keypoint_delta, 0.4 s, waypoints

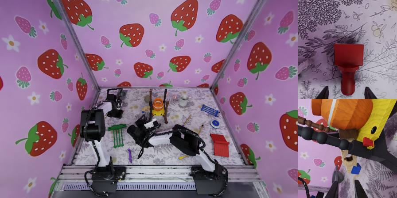R -38 762 464, 15 14 98, 36 92 -18, 22. L -257 852 529, 6 97 25, 97 0 -24, 48. Camera 882, -1 77 64, 100 1 0

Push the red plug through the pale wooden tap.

R500500500498496501502504499 L501513504504499500495499502
